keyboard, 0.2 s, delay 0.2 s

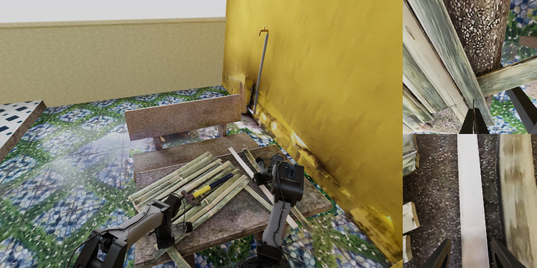R 331 870 744, -25 80 55, 94 7 33, 50. L -147 846 377, -1 100 1, 30 1 -95, 3. Camera 901, 0 59 81, 100 0 0

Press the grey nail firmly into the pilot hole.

R> a1 r2 w2 i1 x1 L> x3
